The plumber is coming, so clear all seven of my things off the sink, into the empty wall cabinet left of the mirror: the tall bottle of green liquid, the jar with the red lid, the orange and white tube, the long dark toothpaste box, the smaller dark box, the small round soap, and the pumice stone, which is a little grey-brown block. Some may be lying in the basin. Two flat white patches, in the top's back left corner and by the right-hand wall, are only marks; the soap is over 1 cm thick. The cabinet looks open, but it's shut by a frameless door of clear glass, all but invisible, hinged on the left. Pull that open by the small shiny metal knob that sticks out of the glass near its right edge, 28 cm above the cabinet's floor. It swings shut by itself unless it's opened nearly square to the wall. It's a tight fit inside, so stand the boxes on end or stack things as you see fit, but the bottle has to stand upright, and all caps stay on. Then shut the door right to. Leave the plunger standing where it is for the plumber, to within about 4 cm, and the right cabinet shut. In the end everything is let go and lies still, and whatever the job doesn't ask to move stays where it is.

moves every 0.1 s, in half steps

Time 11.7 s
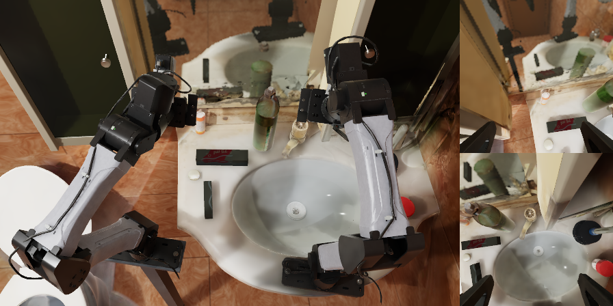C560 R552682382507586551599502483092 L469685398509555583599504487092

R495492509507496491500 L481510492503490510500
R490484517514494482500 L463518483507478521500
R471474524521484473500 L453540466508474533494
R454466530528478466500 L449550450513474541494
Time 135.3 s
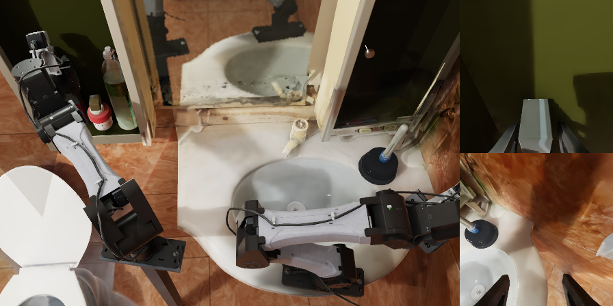C560 R606701330564566539553500415058 L398678420473524593596504527043

L529488446498508498500
L539476426500510502500
L550476405497512504500
L557488394491516505500
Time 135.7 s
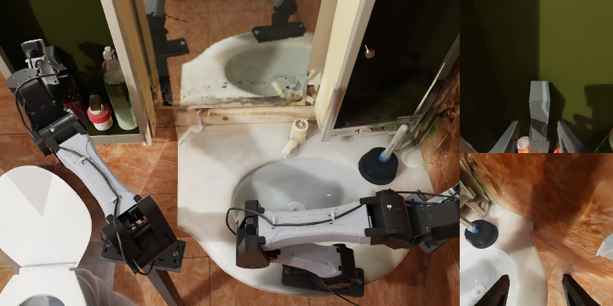C560 R606701330564566539553500415058 L400673408471524593596504529043

L557500378476512501500
L557502366466510498500
L556502360457508495500
L560510359455506496500
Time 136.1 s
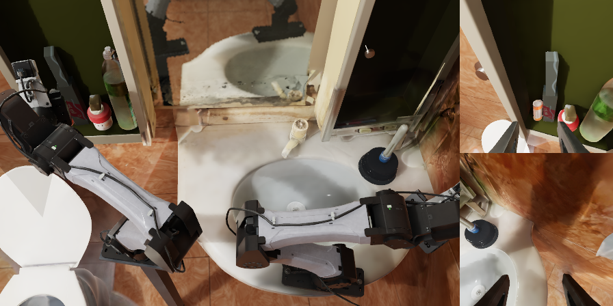C560 R606701330564566539553500415058 L400670386464537586593511534043

L557556362454502488494
L551596368457496481494
L549628383465494482489
L554634400476496487489
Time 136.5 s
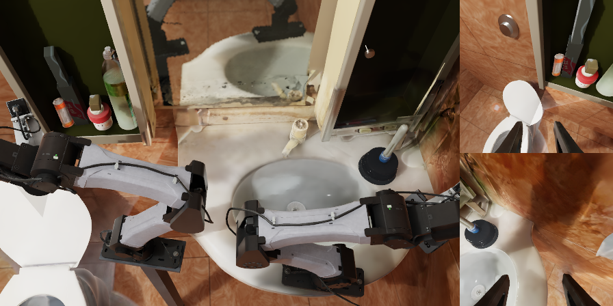C560 R606701330564566539553500415058 L400683361454558567587515547032

L552646419487496492489
L547642429494494497489
L533622441506494503489
L515604448515492506489
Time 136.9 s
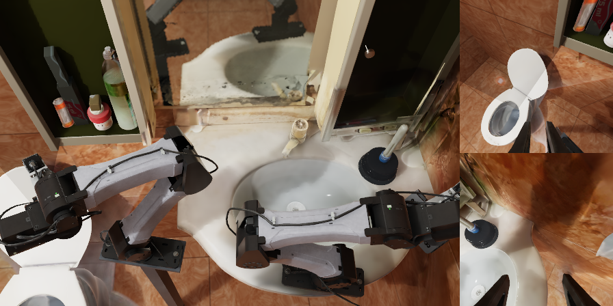C560 R606701330564566539553500415058 L402705344448566555580514559018

L491568459530496510490
L471540465540500513492
L444510473552504515495
L426496475561504516495
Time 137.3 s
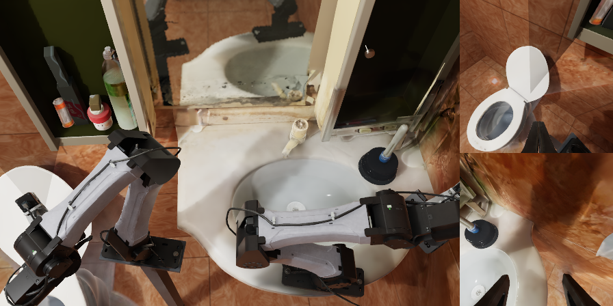C560 R606701330564566539553500415058 L397717333448558562576500564001

L409488486561504516500
L398478491557502517500
L413466515543504519500
L434464535536506515500
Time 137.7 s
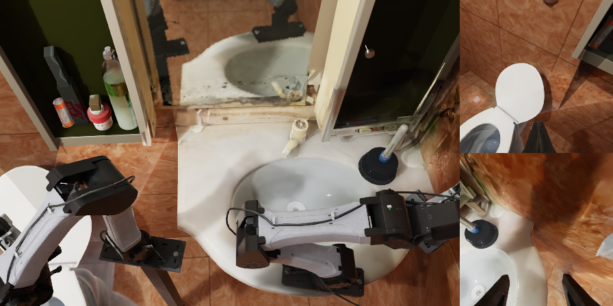C560 R606701330564566539553500415058 L385719332451542577580487558000

L464466533530500510504
L479468521523496507500
L487470510521492505500
L491472509519494504500
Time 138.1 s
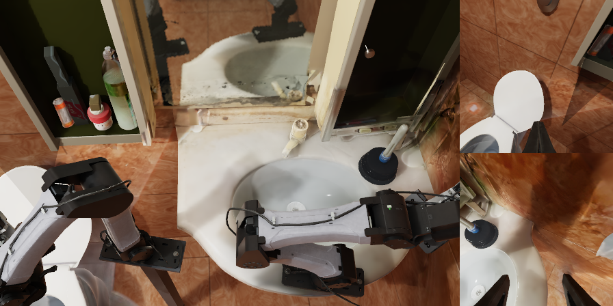C560 R606701330564566539553500415058 L382718334451537579581487557000

L493474509519494504500
L495474509516496502500
L497478508516496500500
L499482508514498498500
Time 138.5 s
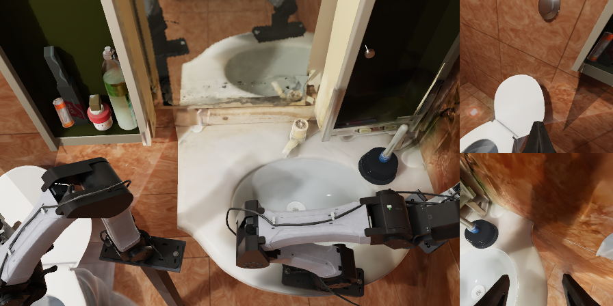C560 R606701330564566539553500415058 L381717334449534579581487557000

L501488508510498499500
L503492506506500497500
L502496504
L502498502
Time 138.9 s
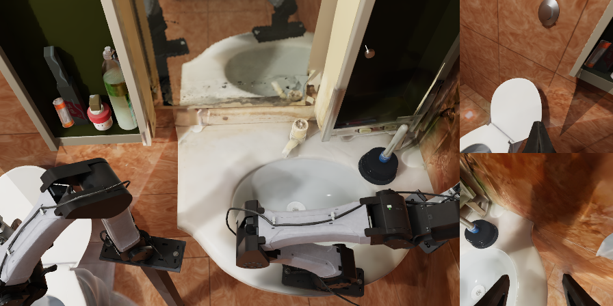C560 R606701330564566539553500415058 L381715335449530580580483557000

hold
hold
hold
hold
L496504517498508500500
